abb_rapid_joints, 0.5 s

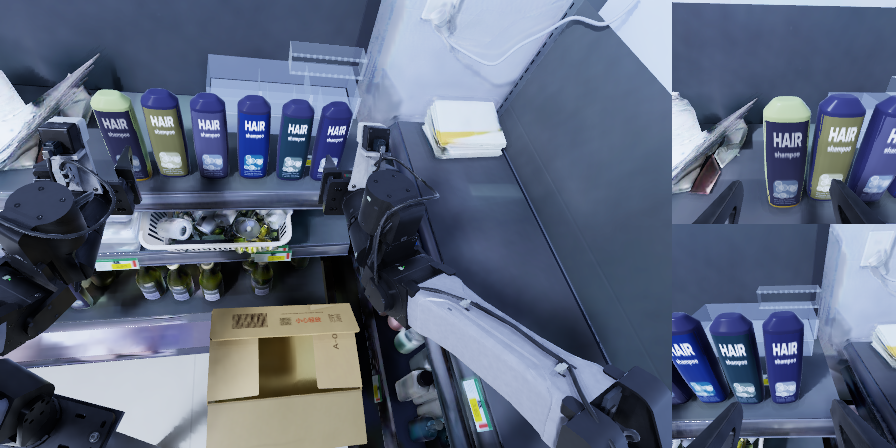R joints 40 97 64 23 20 2, 434 -17 257, 92 33 -18, 34 -94 0, 66. L joints -13 52 19 30 -31 -4, 327 332 237, 94 33 -5, 33 -94 2, 66. Camera -1 2 698, 58 -4 -82, 21 -96 20
T_ROB_R: MoveAbsJ [39.8,97.0,64.1,23.0,19.9,2.4], vmax, fine, tool0;
T_ROB_R: g_MoveTo 65.8;
T_ROB_L: MoveAbsJ [-12.8,52.2,19.5,29.7,-31.2,-3.7], vmax, fine, tool0;
T_ROB_L: g_MoveTo 65.6;

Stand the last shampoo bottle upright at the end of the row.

Stop;
